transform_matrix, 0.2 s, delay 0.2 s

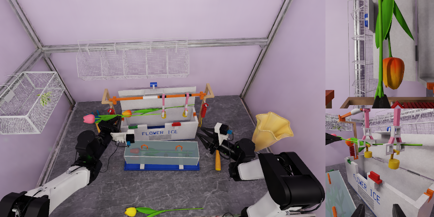R 344 -177 187, 62 78 9, 78 -62 0, 35. L 401 183 243, 91 -40 0, 1 2 -100, 2. Camera -62 11 809, 67 -3 -74, -5 -100 -1
right matrix: -0.060 0.782 0.621 0.344 -0.070 -0.623 0.779 -0.177 0.996 0.004 0.092 0.187; gripper: 0.035
left matrix: -0.405 0.011 0.914 0.401 -0.914 0.016 -0.405 0.183 -0.019 -1.000 0.004 0.243; gripper: 0.002

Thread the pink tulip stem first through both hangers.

right matrix: -0.060 0.782 0.620 0.344 -0.070 -0.623 0.779 -0.177 0.996 0.003 0.092 0.187; gripper: 0.036
left matrix: -0.405 0.008 0.914 0.400 -0.914 0.015 -0.405 0.171 -0.017 -1.000 0.001 0.241; gripper: 0.000
